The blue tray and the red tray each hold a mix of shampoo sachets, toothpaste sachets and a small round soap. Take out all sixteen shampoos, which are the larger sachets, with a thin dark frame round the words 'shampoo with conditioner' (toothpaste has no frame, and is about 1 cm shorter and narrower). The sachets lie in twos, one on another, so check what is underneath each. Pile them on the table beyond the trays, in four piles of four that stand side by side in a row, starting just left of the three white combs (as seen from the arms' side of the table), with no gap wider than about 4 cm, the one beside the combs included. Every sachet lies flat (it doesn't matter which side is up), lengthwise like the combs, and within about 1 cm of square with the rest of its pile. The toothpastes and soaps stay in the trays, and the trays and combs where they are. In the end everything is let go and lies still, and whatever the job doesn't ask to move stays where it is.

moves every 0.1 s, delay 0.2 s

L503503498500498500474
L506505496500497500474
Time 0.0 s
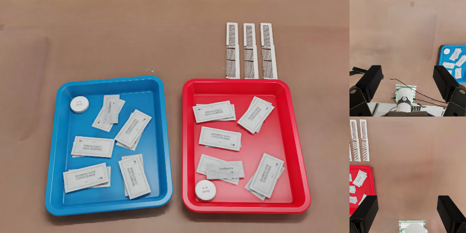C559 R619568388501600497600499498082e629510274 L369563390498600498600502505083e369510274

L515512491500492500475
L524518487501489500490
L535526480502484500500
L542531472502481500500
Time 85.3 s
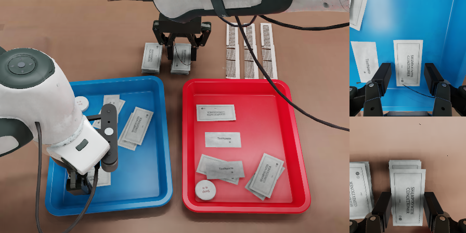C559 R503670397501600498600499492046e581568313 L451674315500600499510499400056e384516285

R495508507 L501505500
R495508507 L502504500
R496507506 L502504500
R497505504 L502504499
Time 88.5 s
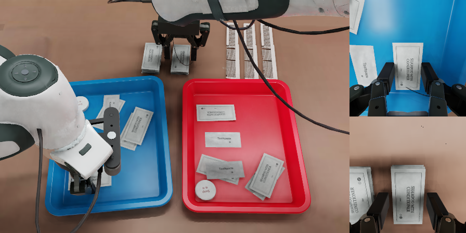C559 R502672398500600499600500492055e580570313 L453676315501600500510500400045e385517287

hold
hold
R501499499
R501498499
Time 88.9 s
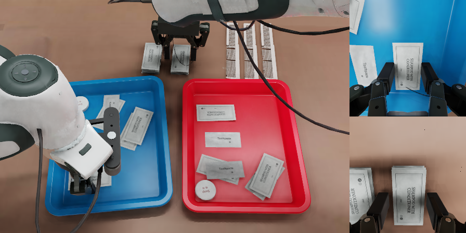C559 R502672399500600500600500492055e580570313 L453676315501600500510500400045e385517287

R501498499
R501498499
R501498499
R501498499
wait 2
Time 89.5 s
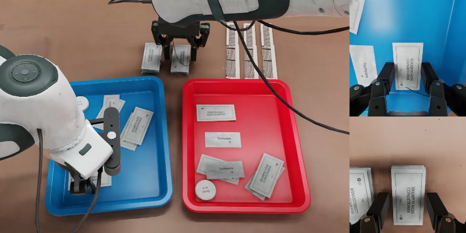C559 R502672398500600500600500492055e580570313 L453676315501600500510500400045e385517287

hold
hold
hold
hold
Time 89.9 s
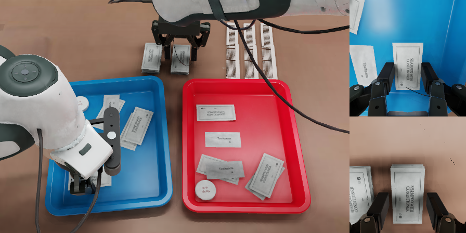C559 R503672398500600500600500492055e580569313 L453676315501600500510500400045e385517287

R499496501 L500495500
R499491501 L500491500
R502483496499506500500 L500481502
R505477491499511500500 L500472503500499500490
R513477478499525499500 L498466516501495501490
R520480466498536499500 L495464529502490502490
R527487453498548500500 L496471545503483502490
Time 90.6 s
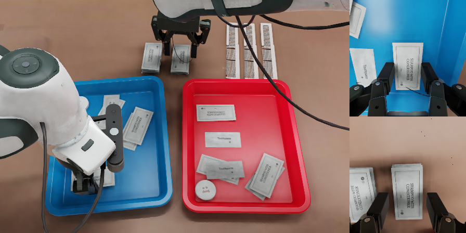C559 R503668398500600501599501485055e581565312 L455673314502600497512497401045e384516285

R533492444498555500500 L499479555502478502490
R538495438499561500500 L504488565501471501490
R540496435499564500500 L508495573499466501490
R537496436499561500500 L513502580498463500490
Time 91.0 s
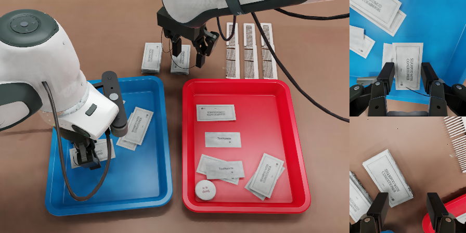C559 R507665391499600500585501447055e583553308 L455665325501600500525500403045e383514281

R534495439499558500500 L518507583497461499490
R526499450499548500500 L520510587497459499490
R519502459499539501500 L521510589497458500490
R510505474500525501500 L521508588498459500490
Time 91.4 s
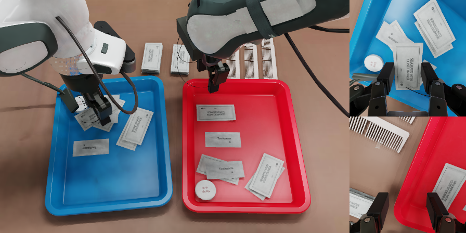C559 R519665373501600500529500404055e587535296 L456662352501600502563501423045e384520292

R503507486500514501500 L521506587499461500490
R497505494500506501500 L520507580499464500490
R493502498500503502500 L519509575499466500490
R491500499 L518513563498471499490
